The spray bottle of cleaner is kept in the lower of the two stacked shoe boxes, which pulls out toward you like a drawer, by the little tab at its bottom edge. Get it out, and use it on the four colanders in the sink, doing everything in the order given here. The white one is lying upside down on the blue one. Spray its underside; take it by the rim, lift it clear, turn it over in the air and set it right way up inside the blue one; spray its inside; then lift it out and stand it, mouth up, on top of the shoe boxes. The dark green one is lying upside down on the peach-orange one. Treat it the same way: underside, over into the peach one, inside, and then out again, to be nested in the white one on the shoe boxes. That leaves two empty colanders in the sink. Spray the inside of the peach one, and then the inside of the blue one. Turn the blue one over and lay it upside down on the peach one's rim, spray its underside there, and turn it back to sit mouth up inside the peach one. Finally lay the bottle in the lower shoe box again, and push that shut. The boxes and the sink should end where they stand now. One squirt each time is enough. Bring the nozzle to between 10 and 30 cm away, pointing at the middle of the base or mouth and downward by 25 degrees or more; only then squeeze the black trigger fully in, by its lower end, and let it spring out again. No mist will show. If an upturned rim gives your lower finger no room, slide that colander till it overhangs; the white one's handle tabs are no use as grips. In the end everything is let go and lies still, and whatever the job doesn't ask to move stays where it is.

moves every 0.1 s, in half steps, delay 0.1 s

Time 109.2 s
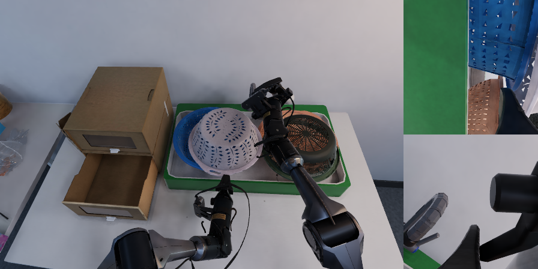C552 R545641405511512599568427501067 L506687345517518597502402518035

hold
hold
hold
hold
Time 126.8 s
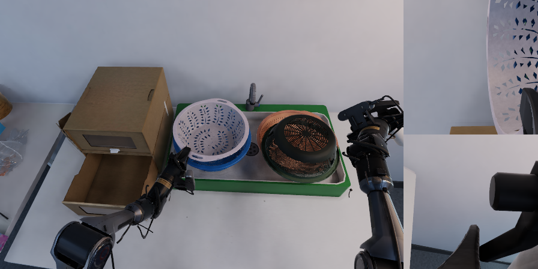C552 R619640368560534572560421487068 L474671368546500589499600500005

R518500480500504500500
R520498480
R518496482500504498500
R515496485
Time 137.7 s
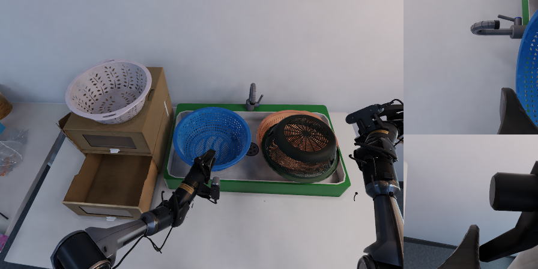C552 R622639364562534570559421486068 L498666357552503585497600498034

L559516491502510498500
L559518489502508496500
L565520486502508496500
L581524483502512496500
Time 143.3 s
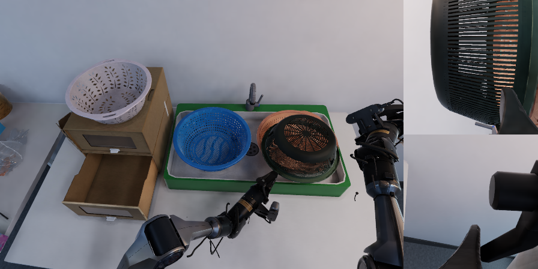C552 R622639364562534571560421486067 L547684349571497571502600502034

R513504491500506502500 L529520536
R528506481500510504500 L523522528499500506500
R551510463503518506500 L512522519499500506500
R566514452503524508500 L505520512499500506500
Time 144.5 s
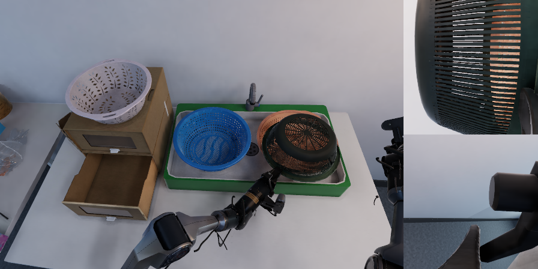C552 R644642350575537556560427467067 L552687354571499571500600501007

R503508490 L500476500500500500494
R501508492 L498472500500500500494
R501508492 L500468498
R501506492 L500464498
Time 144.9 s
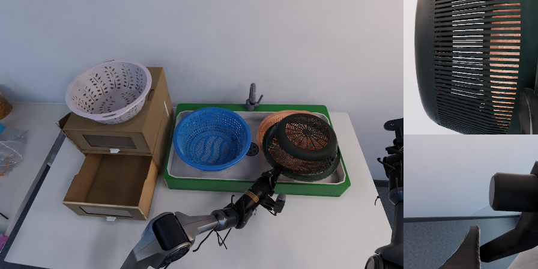C552 R644642350575537555560428466067 L552686354571501571499600500007

R501506494 L500464498
R500502496 L500462498
L500458498
L500460498504500496494
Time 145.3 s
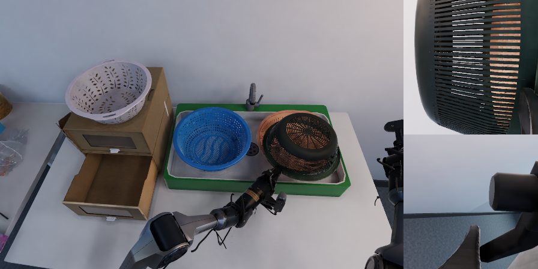C552 R644643349576538554560428466067 L552685354571503571497600499007

L500462498506500495494
L500464498505498493494
L500466498505498493494
L500466498503498492494
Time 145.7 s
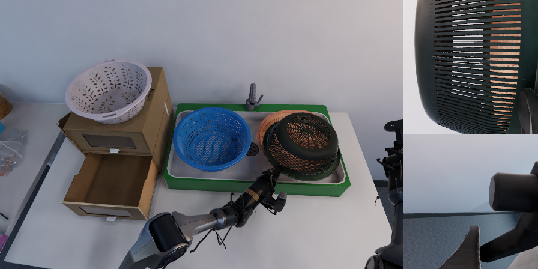C552 R644643348576538554560428466067 L552684354571503571496600499007

L500466498503500492494
L500470496503500494494
L502474496503500494494
L502484498
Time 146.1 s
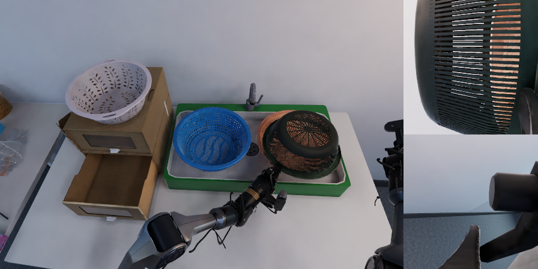C552 R644643349576538554560428466067 L551681354571501571498600500007

L502492498
hold
hold
hold
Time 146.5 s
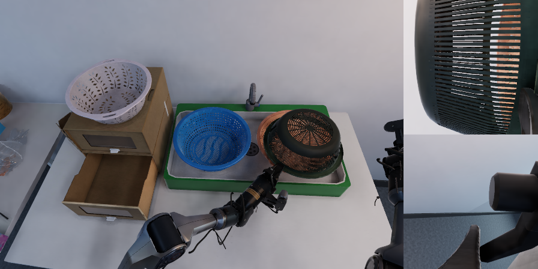C552 R644643349576538554560428466067 L552680354571500571499600501007

hold
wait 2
L500488504498500496494
L501474506495500490494
L501446512490500483494
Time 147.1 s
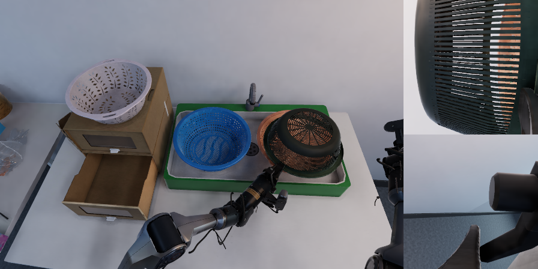C552 R644643349576538554560428466067 L552679354571499571501600501007

L501424516486500475494
L501430516486500479494
L500428518482502476494
L498430520479502472494
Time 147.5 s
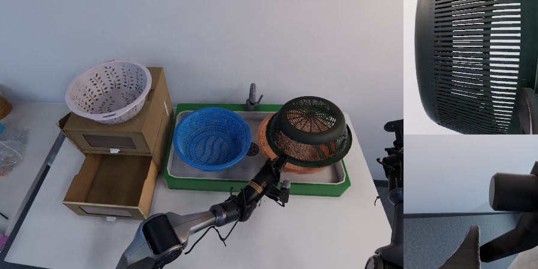C552 R644643349576538554560428466067 L553666356570493571515599495007

L496450518480502478494
L494454519478502476494
L495458516475504472494
L495464514469506469494
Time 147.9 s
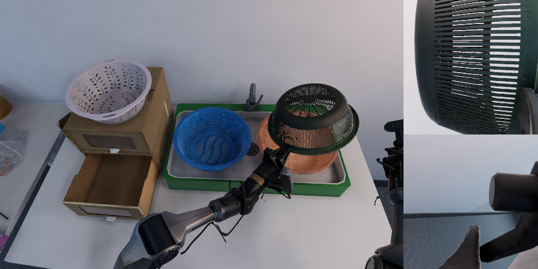C552 R644643349576538554560428466067 L553657358569489571531594484007

L495470512467506467494
L495484510458508460494
L497498508452510454494
L497506508438512441494
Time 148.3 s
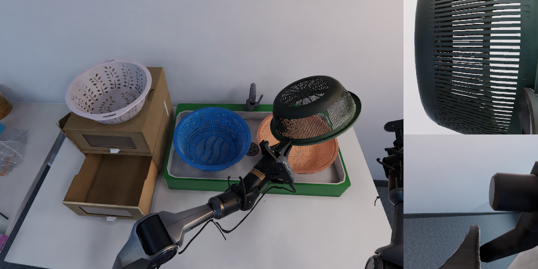C552 R644643349576538554560428466067 L553652359569487572551579465007

L497508506430514432494
L497508506423516427494
L499506506421518423494
L501508506421518423494
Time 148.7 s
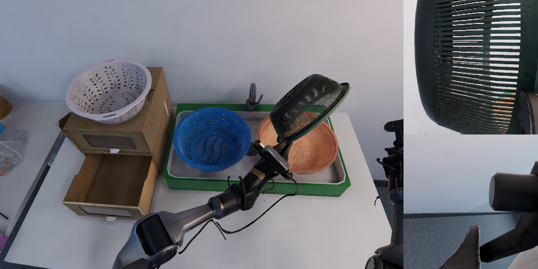C552 R644643349576538554560428466067 L553652359568488572571533438007

L499506506421518423494
L498506504423518425494
L498508504423518425494
L500508504423516425494
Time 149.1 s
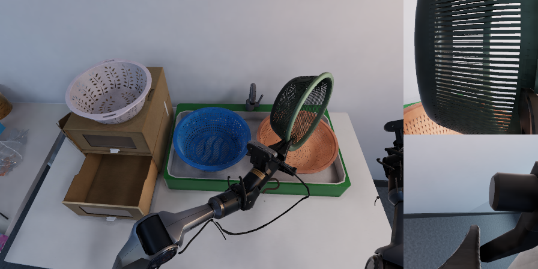C552 R644643349576538554560428466067 L553652359568488572567470432007

L500508504423516425494
L500508504432516434494
L502508502438516439494
L502508504450512452494
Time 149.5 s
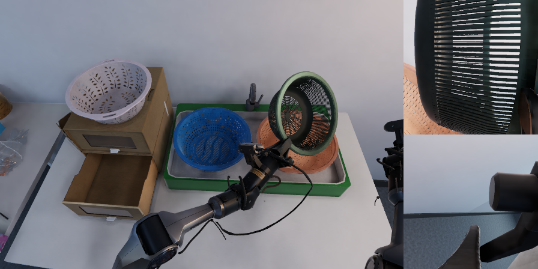C552 R644643349576538554560428466067 L553652359568488572539422451007

L503510506459510464494
R493506511498496500500 L505512510465508471494
R488510523498492498500 L505514516465506473494
R476520546498484496500 L504520520466506477494
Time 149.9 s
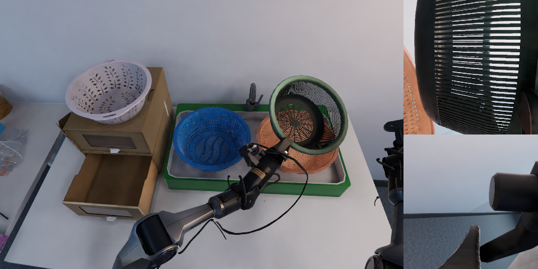C552 R643643349575538554560427467067 L554651359568488572517407468007

R468530567498478496500 L504530524466504481494
R470532567498478496500 L504532522473504488494
R466536569500478496500 L504540522473502490494
R464536573500476496500 L504546522473502492494
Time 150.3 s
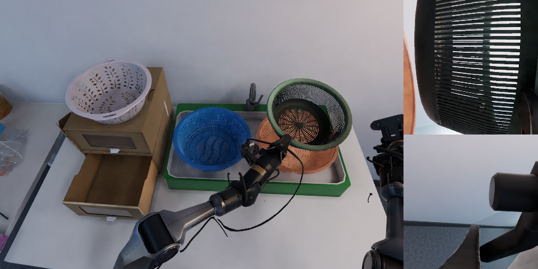C552 R638647358570537562561425475067 L554652361568490573504401483007

R461538578500474496500 L504550522471502493494
R459540580500472496500 L504570518472502501494
R457538580500472496500 L501586512475502508494
R459532576502474496500 L499594508477502514494
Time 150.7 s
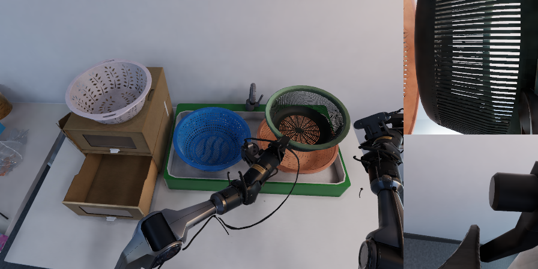C552 R632653370561536571562423485067 L554658363567497574498400497007

R462528568502476496500 L498596504482502518494
R469526557502480498500 L498592502484502520494
R474522547500484498500 L496582502486502519494
R481516534500488500500 L496566502489502517494
